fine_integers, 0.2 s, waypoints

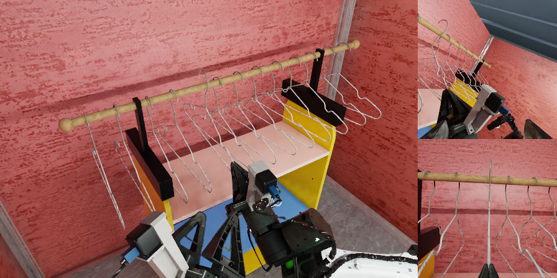R 409 85 537, 89 -3 46, -6 -100 4, 2. L 268 208 589, 56 -75 37, -79 -34 50, 70. Camera -2 351 952, 73 -37 -57, -47 -88 -3
40866,8528,53699,15971,58,26223,198,26788,20803,58853,13038,-2358,14209,6964

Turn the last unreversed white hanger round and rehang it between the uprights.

36067,8121,57935,15874,-232,26305,0,26800,20824,58864,13024,-2365,14196,6968
